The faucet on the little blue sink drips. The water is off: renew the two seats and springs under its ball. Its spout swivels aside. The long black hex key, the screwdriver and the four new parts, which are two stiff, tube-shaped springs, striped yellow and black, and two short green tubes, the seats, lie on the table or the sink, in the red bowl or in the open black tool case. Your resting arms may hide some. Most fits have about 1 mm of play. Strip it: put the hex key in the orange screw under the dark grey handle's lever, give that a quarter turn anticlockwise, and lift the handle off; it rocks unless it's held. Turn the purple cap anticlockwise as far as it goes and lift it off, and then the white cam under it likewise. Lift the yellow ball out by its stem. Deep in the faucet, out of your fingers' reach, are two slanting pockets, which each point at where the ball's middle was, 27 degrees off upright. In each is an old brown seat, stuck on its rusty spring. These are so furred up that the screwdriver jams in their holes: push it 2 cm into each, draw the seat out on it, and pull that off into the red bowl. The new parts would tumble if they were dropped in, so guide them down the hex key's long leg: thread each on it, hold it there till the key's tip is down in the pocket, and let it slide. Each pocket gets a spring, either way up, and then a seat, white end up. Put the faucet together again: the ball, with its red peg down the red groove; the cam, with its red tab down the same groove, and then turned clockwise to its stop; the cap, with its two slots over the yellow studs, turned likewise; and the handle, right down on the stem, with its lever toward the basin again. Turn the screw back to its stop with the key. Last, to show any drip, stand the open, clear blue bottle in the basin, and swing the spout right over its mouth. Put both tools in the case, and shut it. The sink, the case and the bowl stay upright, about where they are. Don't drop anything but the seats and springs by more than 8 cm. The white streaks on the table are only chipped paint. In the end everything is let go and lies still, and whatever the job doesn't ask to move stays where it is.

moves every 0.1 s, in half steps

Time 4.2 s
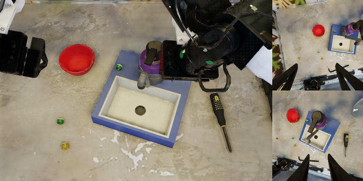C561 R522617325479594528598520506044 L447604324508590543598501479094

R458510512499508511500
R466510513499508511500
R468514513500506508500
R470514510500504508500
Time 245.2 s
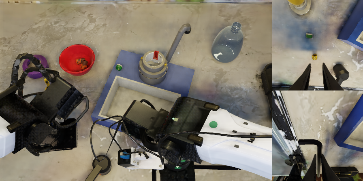C561 R525652283513599501502498600011 L457661301499598520600499507029

R492500500 L489498482497496503500
R494500500 L489496482
R494500502 L489496484
L489496484
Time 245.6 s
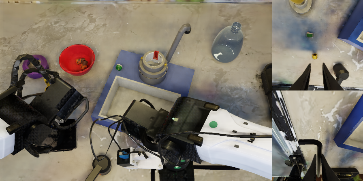C561 R525652283512599501503499600011 L457661301500598520600499508029

L490498486
L491500490
L494500493
L496500499
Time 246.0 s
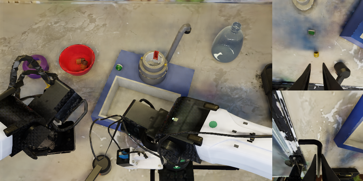C561 R525652283511599501503499600011 L456661299498598518600500509029

hold
hold
hold
L498518507500496500500
L496532509500490500500
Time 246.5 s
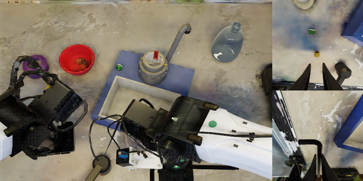C561 R524652283511599501503499600011 L455662298498598517600501509029

L497536511500490500500
L500536516502490499500
L503530520504492499500
L503528520504492499500
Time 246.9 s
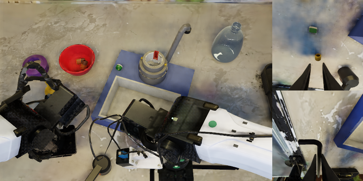C561 R524652283511599501503499600011 L455667298496599516599502512029

L501524518504494499500
L501522518503494497500
L500520516503496497500
L500522516
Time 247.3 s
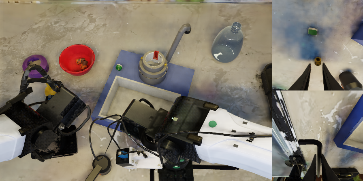C561 R524652283511599501503499600011 L455670299496599516599502513029

L502522514
L501518512
L501512512
L501508512
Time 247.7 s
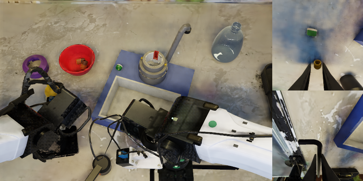C561 R524652283511599501503499600011 L455672300496598517599502514029

L501506510
L500508508
L500506506
L500506506
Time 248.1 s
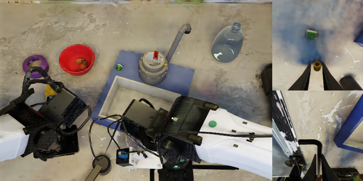C561 R524652283511599501503499600011 L455672300496598517599501514029

L501502504
L501502502
hold
hold
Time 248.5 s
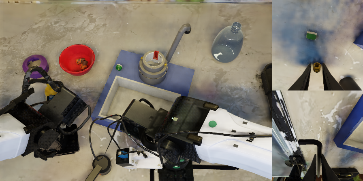C561 R524652283511599501503499600011 L455673301496598518599501515029

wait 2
L499500498500500500495
L499500498500500500495
L499500498500500500495
L500500500500500500495
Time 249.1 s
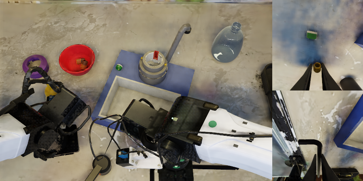C561 R524652283511599501503499600011 L455673301496598517599501515023

L500498500500500500495
L500498500500500500495
L500498500500500500495
L502498501500500500495
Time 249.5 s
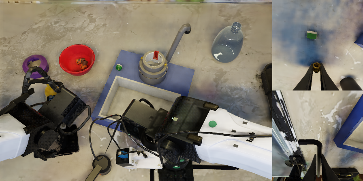C561 R524652283511599501503499600011 L455673301496598517599501515018

L502498501500500500495
L502498501500500500495
L502498501502500499509
hold
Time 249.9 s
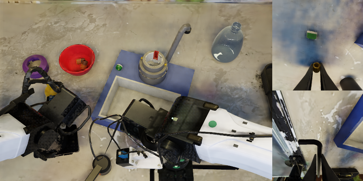C561 R524652283511599501503499600011 L455673301496598517599501515017

hold
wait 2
R502492508505508505490 L503470497
R503486518511516509490 L504440493502502499500
R503480526516522514490 L506412492
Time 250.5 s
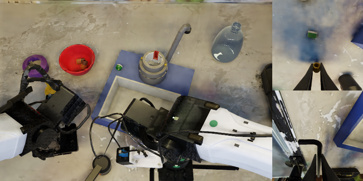C561 R524651284510599502505498600011 L455668301497598519599500514017

R503480524514518515490 L506424490
R504476530519524517490 L510440499503512495500
R508476535522530521490 L515454508506524490500
R510472543527538524490 L530456525512534482500
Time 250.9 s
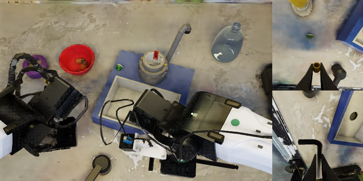C561 R525647288502600509517490598011 L458659302502597522600496508017

R509466547530540527490 L544454540518542476500
R506464550532542526490 L550458546520546474500
R504466553532542526490 L558458552523548471500
R504466553533544528490 L561454556527550470500
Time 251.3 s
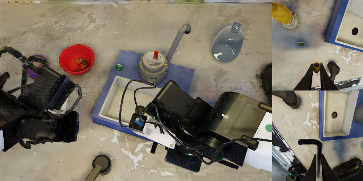C561 R526642294494597523537481591011 L462656307516595527598487488017

R505466555533544530490 L564452559528552467500
R505462557533544530490 L567450560528552467500
R504460559533544530490 L567448562530552467500
R502458560536544532490 L568450560530552467500
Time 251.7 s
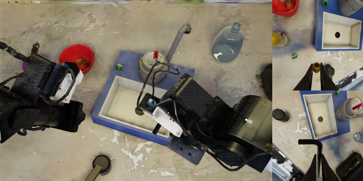C561 R528637301488592537556475579011 L469651315534589531591477466017

R502458560536544532490 L568450558530552467500
R504456561536546534490 L568450558530554465500
R505452563536546534490 L570448559532554464500
R505452563539546535490 L570450557534554464500
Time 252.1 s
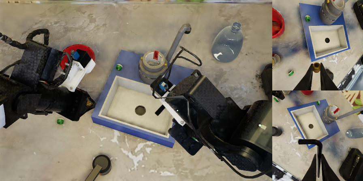C561 R529632307486585551573473563011 L476648322551581529578470446017

R505450563539546535490 L569450555534554464500
R507448562539548535490 L567450556534554464500
R507444564541548536490 L565452557535554463500
R509442564541548536490 L564454553535554461500
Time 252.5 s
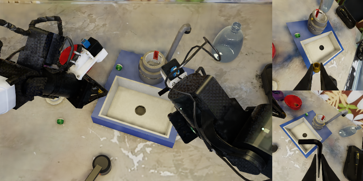C561 R530628314488575565586475545011 L484646330567570524560467427017

R511440563541548536490 L563456549535554461500
R511438563542548538490 L563456549535554461500
R511438563542548538490 L561456547535554461500
R513442561542550538490 L560458546535554461500
